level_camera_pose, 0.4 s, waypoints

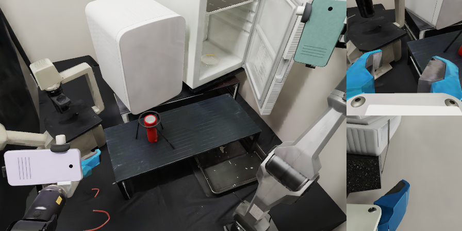R 447 217 616, 24 -2 97, -11 -99 1, 86. L -280 569 384, -5 40 91, 100 0 6, 70. Camera 839, 0 73 69, 100 0 0
R612554404524498597489401501086 L430642346495540591600500506070

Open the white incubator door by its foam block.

R611557405523501597495400503088
